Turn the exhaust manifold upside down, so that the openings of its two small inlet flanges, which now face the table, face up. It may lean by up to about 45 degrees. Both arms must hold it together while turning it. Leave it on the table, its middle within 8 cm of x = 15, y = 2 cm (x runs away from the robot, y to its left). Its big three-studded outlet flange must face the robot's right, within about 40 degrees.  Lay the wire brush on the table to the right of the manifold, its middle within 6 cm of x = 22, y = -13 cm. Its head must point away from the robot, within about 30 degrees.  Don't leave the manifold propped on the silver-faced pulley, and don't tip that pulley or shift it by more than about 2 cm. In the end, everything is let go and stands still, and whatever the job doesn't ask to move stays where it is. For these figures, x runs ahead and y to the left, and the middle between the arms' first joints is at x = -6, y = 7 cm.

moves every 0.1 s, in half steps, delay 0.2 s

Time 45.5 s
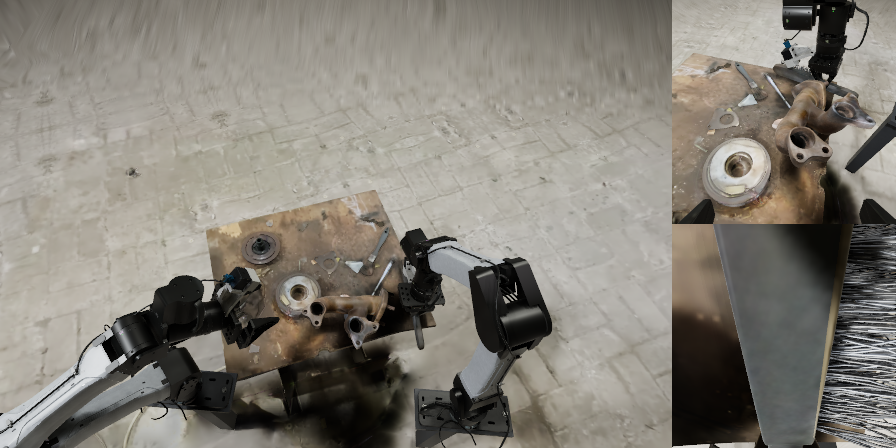C555 R549741352497599485600504509013 L464689337578545543551495414086

R502496502
R502496502
R502496502
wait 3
R502496502502498502520
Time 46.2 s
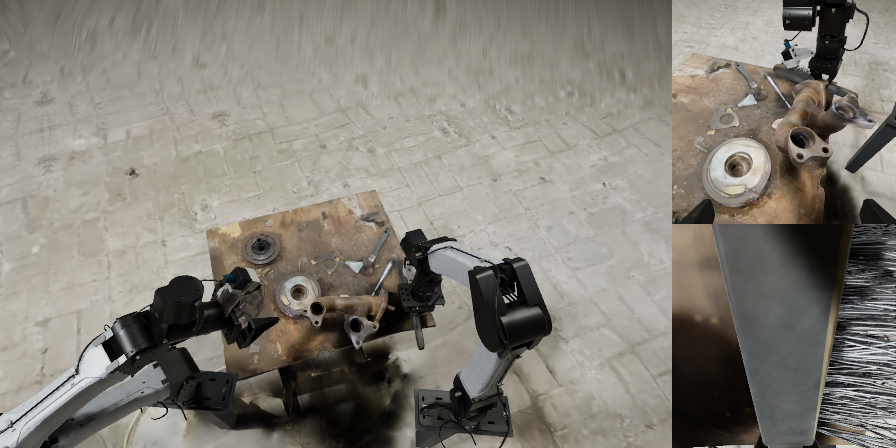C555 R549741352498599486600504509013 L464689337578545543551495414086

R502496502502500502520
R500496502502500502516
R502496498
R502496498
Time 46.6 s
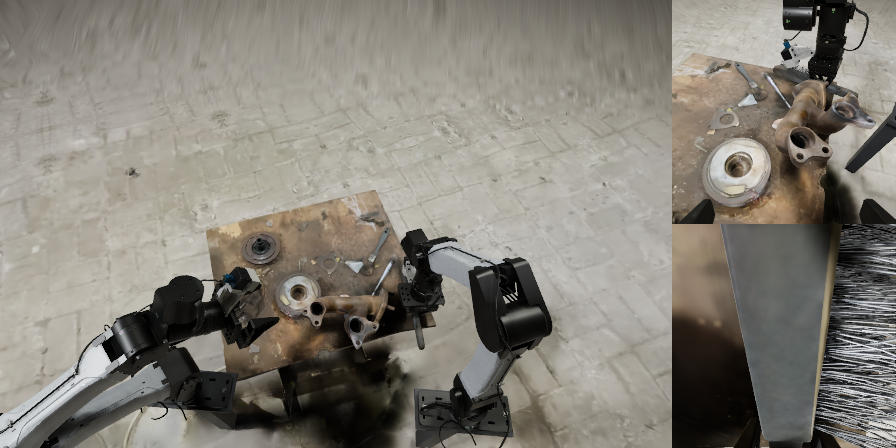C555 R549741353497599486599505510031 L464689337578545543551495414086

R502496498
R508460499
R512422497
R520388498
R526368503
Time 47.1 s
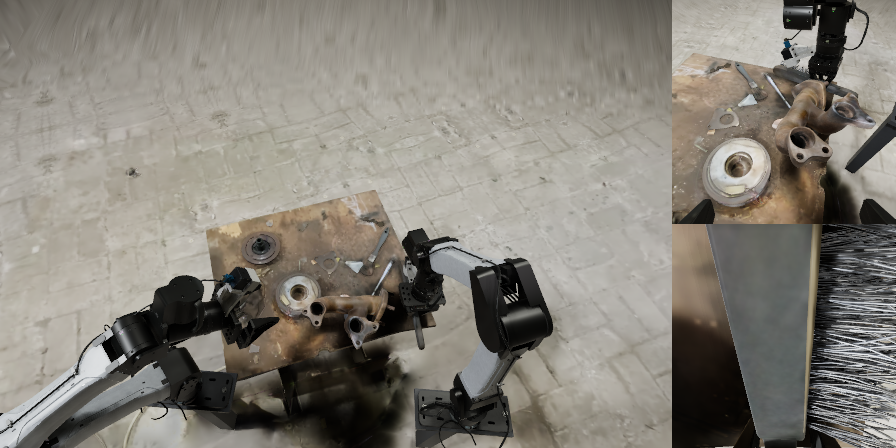C555 R550740353496599486599505509031 L464689337578545543551495414086

R537370496
R544376482492498497500
R551382477488496497500
R555382478488494497500
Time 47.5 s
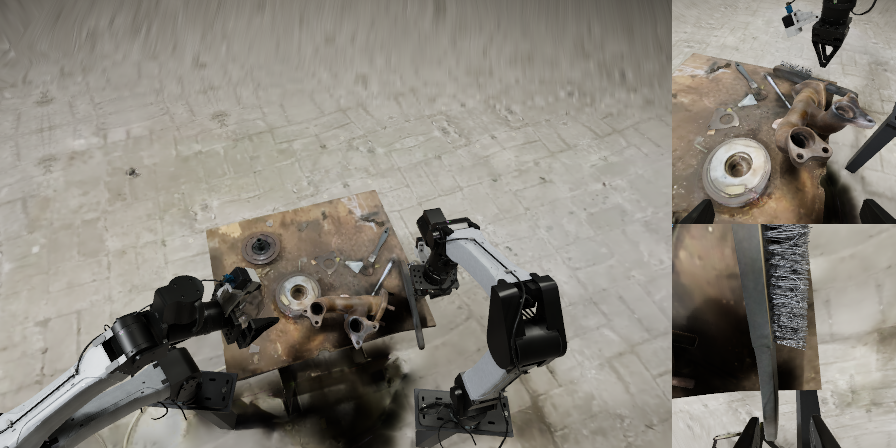C555 R554723357495600492600506508031 L464689337578545543551495414086

R539414476490494499500
R519448472490494499500
R501476468488494499500
R498482476492496499500
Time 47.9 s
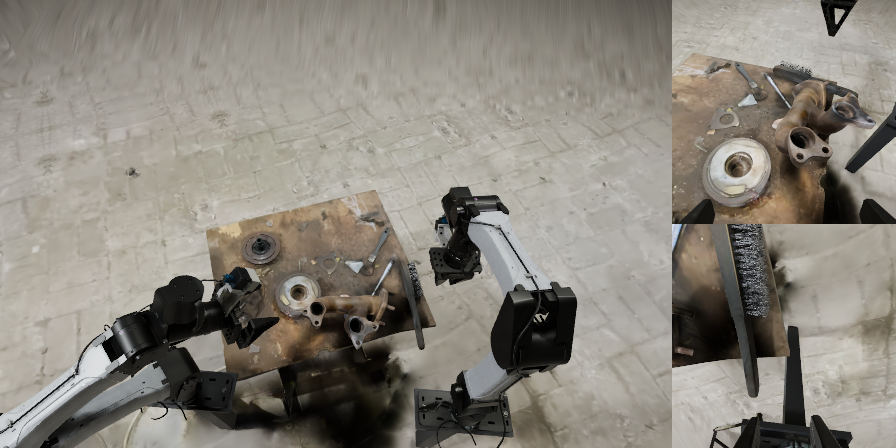C555 R562709358496600491600505507031 L464689337578545543551495414086

R496482483
R497482488
R497484492
R496486498
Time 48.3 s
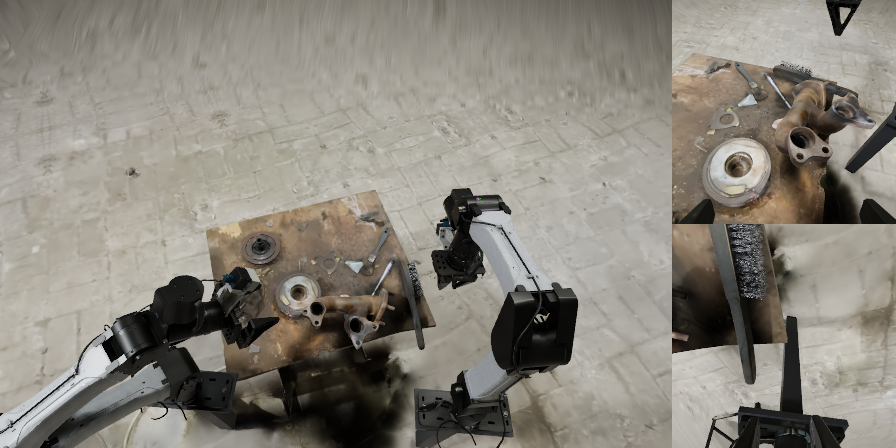C555 R563708355496599487600505508031 L464689337578545543551495414086

R496490500
R498496500
hold
hold
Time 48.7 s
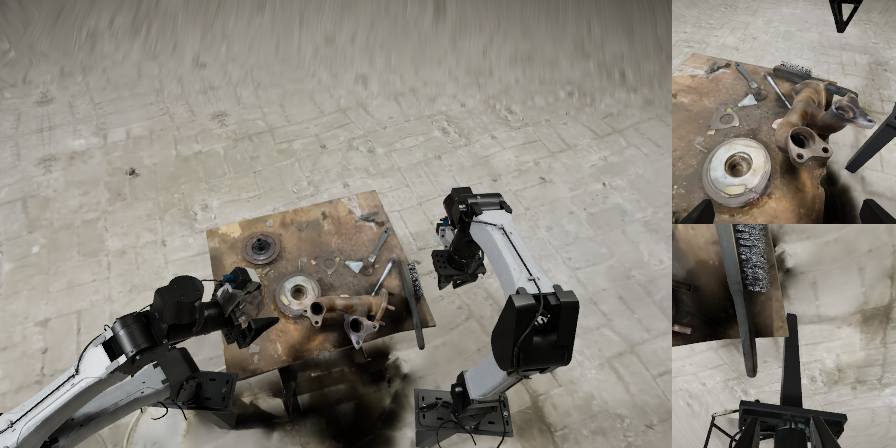C555 R562706355496599486599505509031 L464689337578545543551495414086

hold
hold
hold
hold
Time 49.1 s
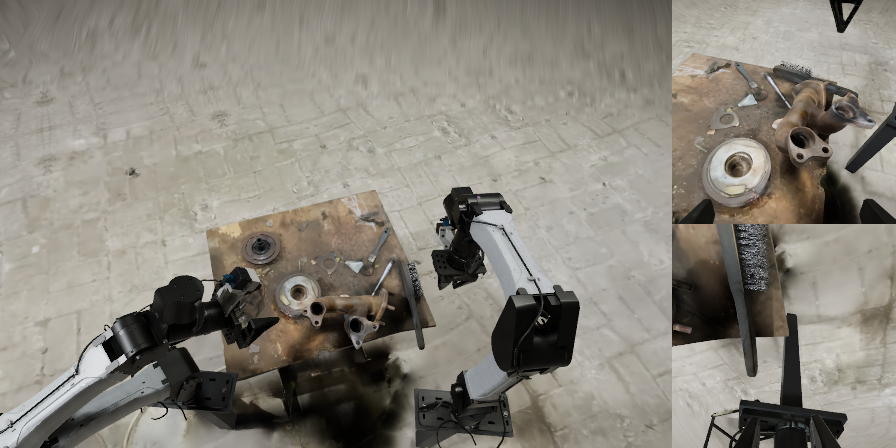C555 R562706355496599487599505509031 L464689337578545543551495414086

hold
hold
hold
hold
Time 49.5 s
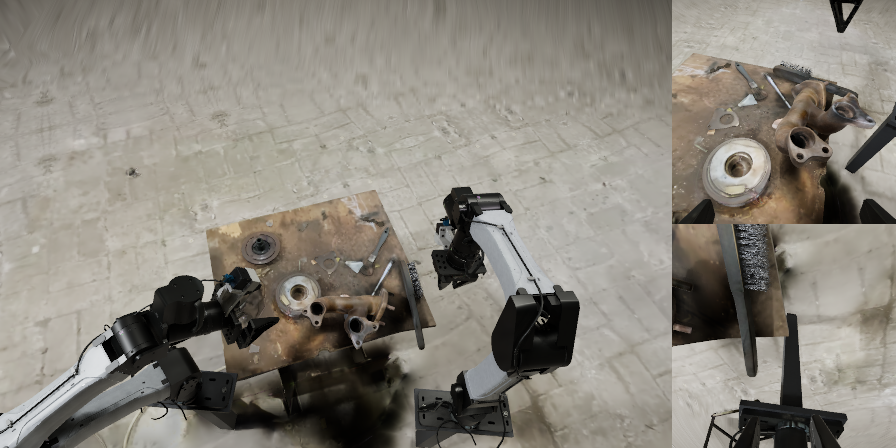C555 R562706355496599487599505509031 L464689337578545543551495414086

hold
hold
hold
hold
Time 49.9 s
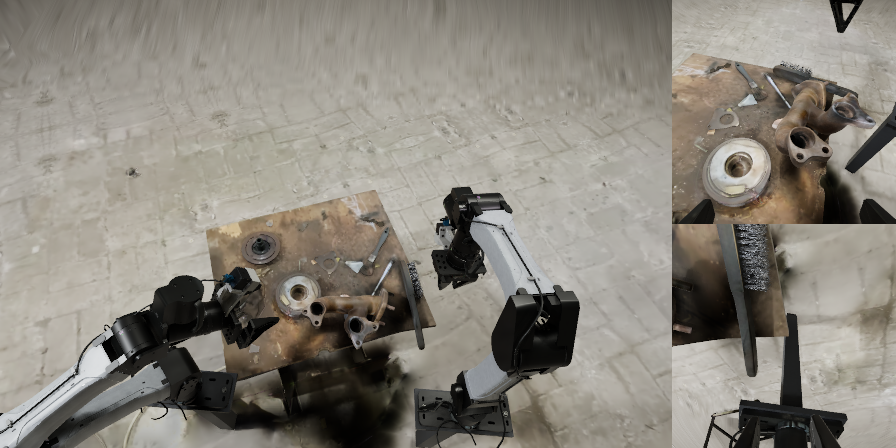C555 R562706355496599487599505509031 L464689337578545543551495414086

done
